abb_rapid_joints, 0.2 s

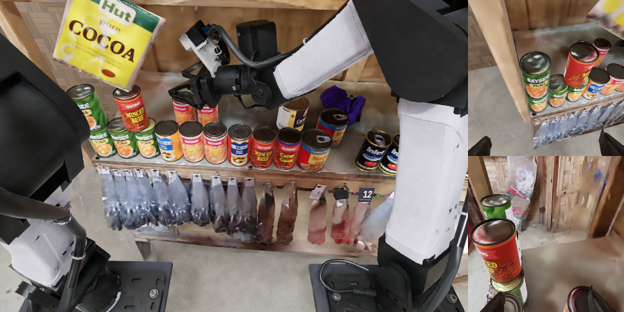R joints 32 112 61 33 -40 -13, 376 134 169, 27 94 -22, 96 -28 2, 66. L joints 70 68 54 -72 62 85, 203 355 222, 84 -26 -48, -29 -96 1, 85. Camera -129 12 494, 67 1 -74, 2 -100 0
T_ROB_R: MoveAbsJ [32.2,111.5,60.9,33.0,-39.9,-12.7], vmax, fine, tool0;
T_ROB_R: g_MoveTo 65.8;
T_ROB_L: MoveAbsJ [70.4,68.2,53.8,-71.9,61.8,85.1], vmax, fine, tool0;
T_ROB_L: g_MoveTo 85.5;

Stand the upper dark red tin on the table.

T_ROB_R: MoveAbsJ [33.8,114.5,63.1,33.7,-44.5,-12.2], vmax, fine, tool0;
T_ROB_R: g_MoveTo 65.4;
T_ROB_L: g_MoveTo 85.9;
